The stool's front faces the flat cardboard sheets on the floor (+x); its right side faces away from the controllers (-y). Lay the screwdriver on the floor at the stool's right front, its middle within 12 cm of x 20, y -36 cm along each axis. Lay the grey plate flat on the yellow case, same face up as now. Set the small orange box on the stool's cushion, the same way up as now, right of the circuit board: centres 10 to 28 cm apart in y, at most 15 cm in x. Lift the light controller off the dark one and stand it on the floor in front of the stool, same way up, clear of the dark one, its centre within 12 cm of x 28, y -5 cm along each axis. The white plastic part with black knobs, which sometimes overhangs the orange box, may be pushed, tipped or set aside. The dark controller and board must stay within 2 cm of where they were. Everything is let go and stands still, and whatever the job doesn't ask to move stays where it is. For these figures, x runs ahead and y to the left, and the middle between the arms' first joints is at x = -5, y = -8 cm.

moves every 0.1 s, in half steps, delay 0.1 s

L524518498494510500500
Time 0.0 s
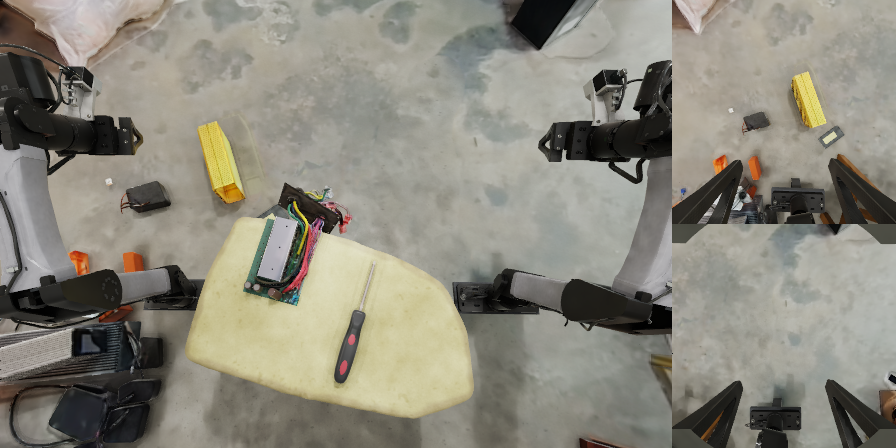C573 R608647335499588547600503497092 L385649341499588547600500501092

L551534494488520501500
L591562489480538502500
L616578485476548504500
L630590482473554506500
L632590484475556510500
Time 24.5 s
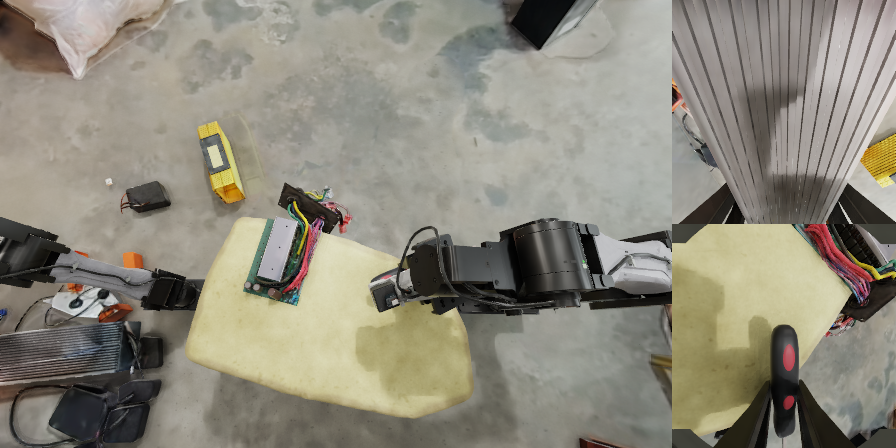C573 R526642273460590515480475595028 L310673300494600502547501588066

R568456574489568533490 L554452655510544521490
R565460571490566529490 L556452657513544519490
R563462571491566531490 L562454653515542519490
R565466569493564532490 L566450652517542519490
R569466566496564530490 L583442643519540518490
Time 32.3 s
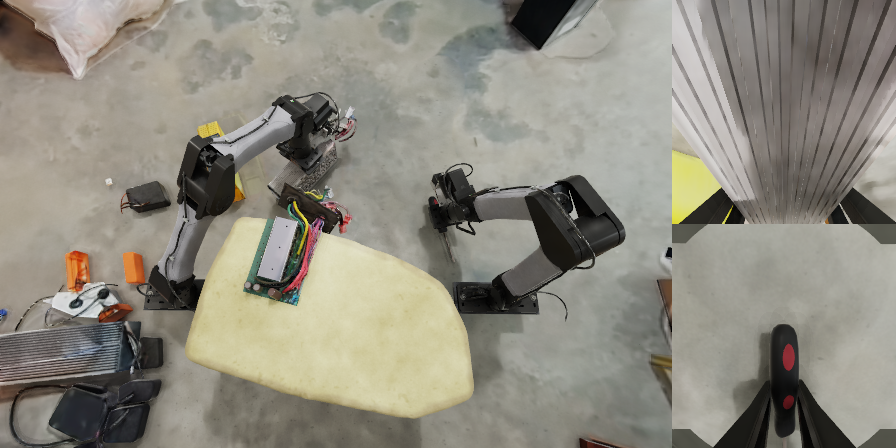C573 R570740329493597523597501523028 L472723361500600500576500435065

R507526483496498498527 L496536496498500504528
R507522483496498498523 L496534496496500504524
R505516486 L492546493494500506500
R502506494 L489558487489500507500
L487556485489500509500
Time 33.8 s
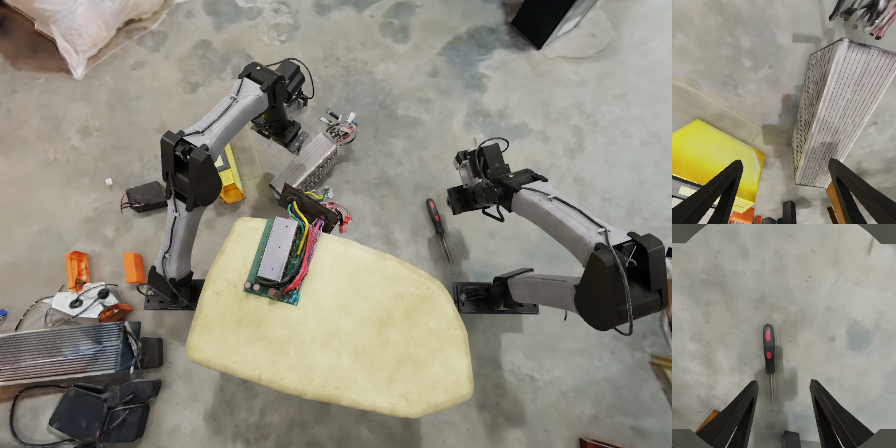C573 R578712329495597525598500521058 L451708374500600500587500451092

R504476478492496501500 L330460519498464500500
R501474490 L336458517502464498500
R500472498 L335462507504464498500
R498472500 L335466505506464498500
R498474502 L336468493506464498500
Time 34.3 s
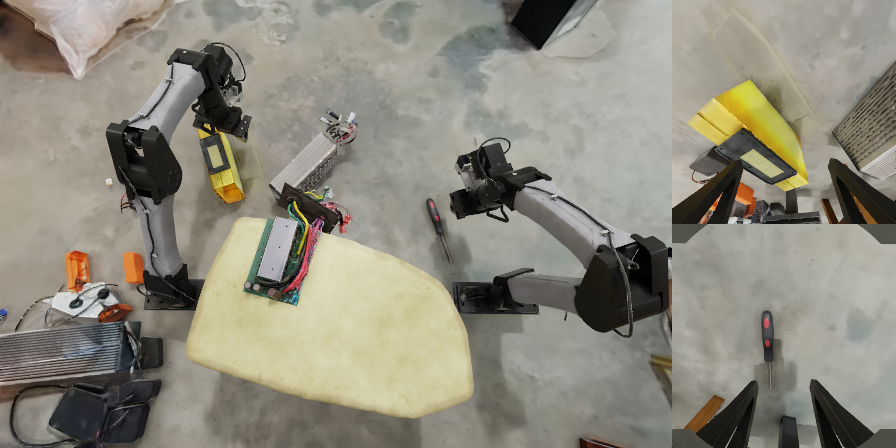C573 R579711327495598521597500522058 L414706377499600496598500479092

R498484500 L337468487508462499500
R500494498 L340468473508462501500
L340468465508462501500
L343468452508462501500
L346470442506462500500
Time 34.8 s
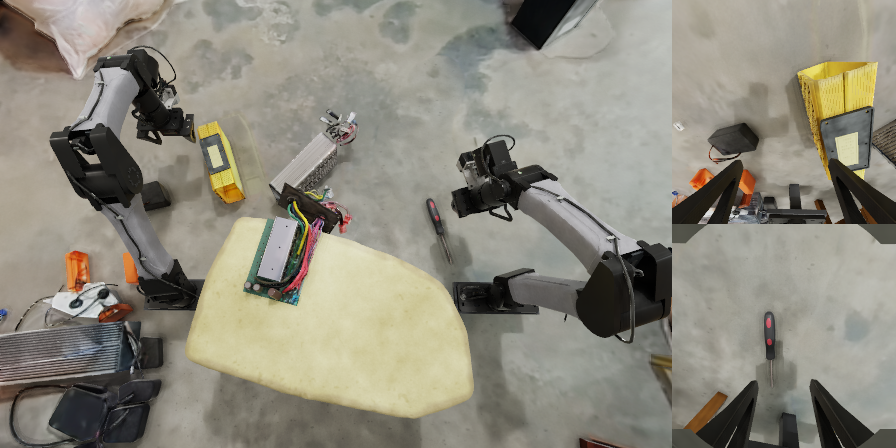C573 R579709327494598521597501523058 L378705371500600496600500509092

L351470426506460502496
L358470419506460502500
L367470405506460502500
L370470399506460502500
L378472388506458502500
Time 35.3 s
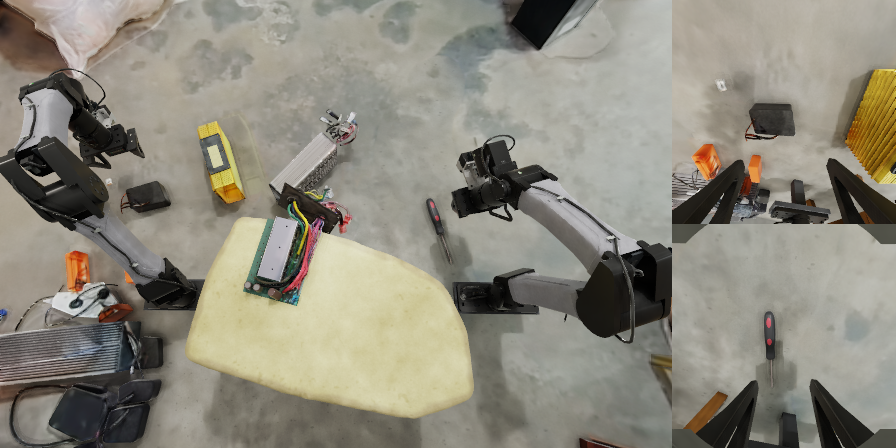C573 R579709327494598521597501523058 L347703353502600497592500539088

L385474381506458504500
L400474370504458504500
L410472365504458504500
L421474355504456504500
L430474350504456504500
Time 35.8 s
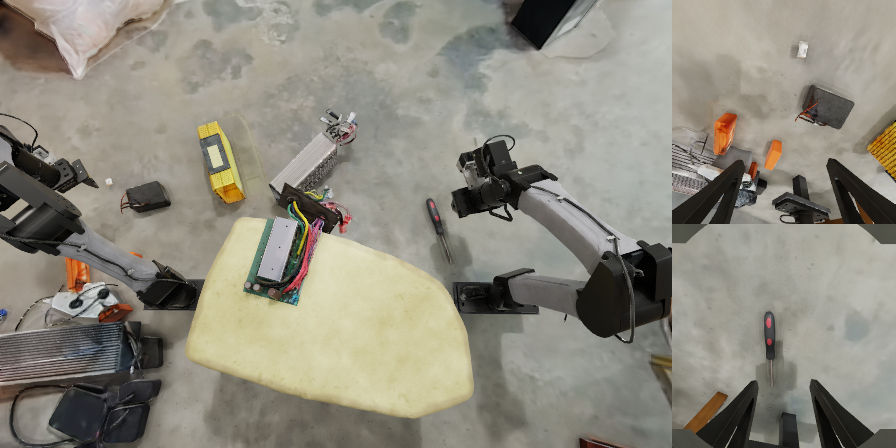C573 R579709327494598521597501523058 L324702326502600498574500568088

L444476343504454504500
L456476340504454504500
L475476338502454504495
L485476338502454504495
L503478338502454504500
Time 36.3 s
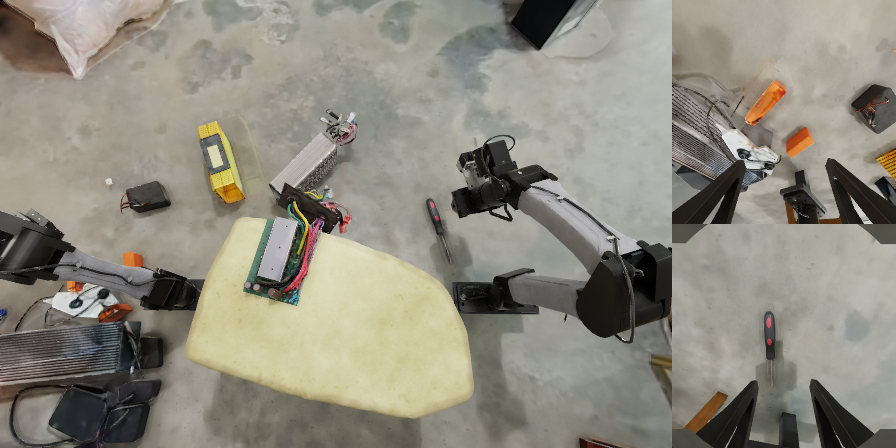C573 R579709327494598521597501523058 L315701290503600499544500590084

L515480337502452504500
L520520379502466504500
L516560425502478504500
L508574475500494504500
L494566498499502508500
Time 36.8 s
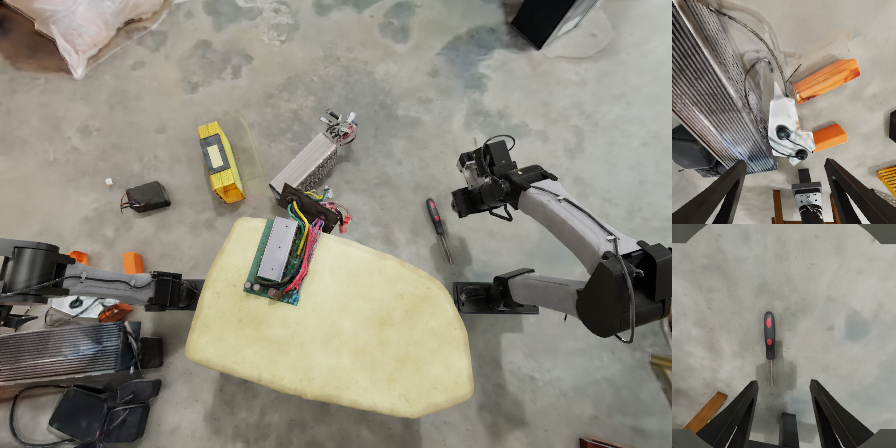C573 R579709327494598521597501523058 L320708266505600500520499598084

L482536501501502510500
L484518501499502508500
L490508501
L498508502
L502508502
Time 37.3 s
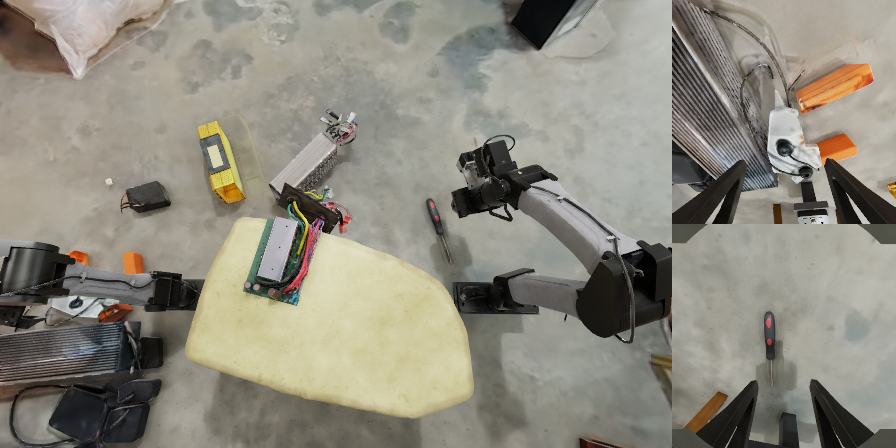C573 R579709327494598521597501523058 L317712266499600500520500598084

L506506500
L506506500
L506506500
L504506502
L504504502
hold
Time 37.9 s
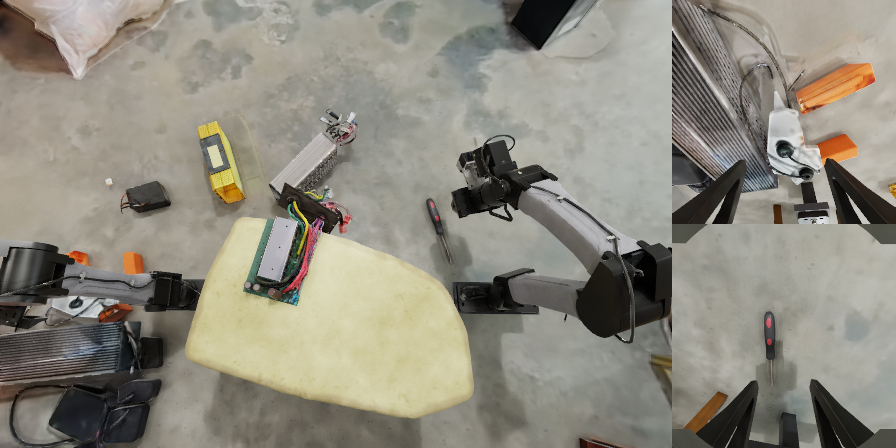C573 R579709327494598521597501523058 L317712266500600500521500598084

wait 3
L492518499502496502500
L482536499502492504500
L480550496500492504500
L478552496500492506500
L480546496500492506500
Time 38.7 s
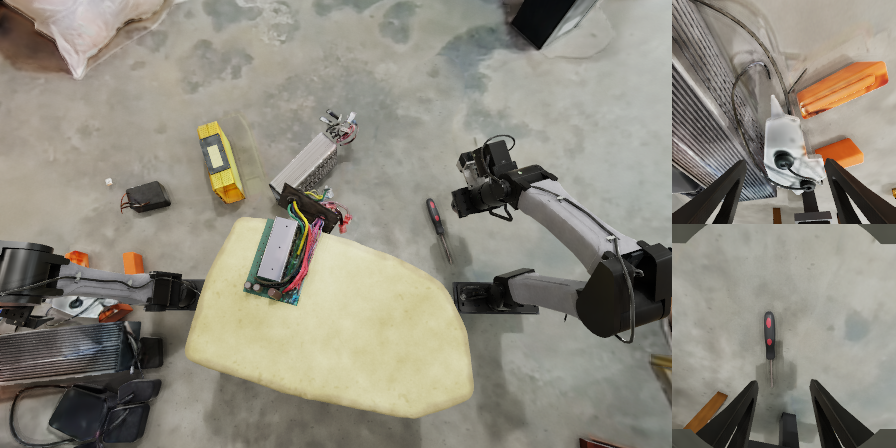C573 R579709327494598521597501523058 L317720266502600500520500598084

L480540496501494508500
L482536497502494506500
L486534497500494506500
L490522497500494504500
L496510498500494502500
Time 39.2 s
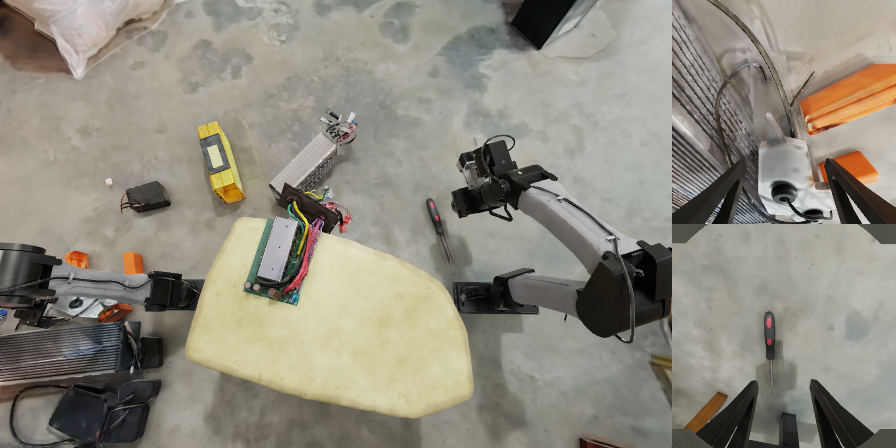C573 R579709327494598521597501523058 L317727266502600500520500598084

L494502498500494504500
L492500497500494504500
L494500498500494504500
L492498497500494504500
L492498497
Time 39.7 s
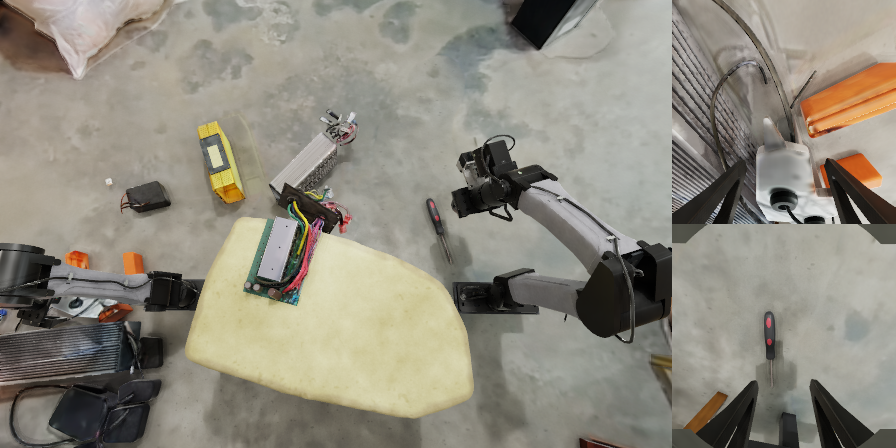C573 R579709327494598521597501523058 L317728266502600500519500598084

L494498498
L494498498
L496498498
hold
hold
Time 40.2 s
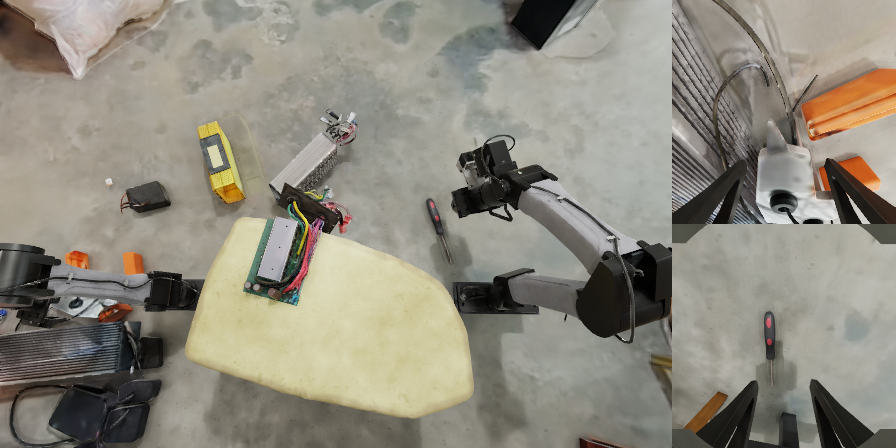C573 R579709327494598521597501523058 L316728266501600500517500599084

hold
L500498500500502500460
L500498500500502500460
L500498500500502500460
L500498500500502500460
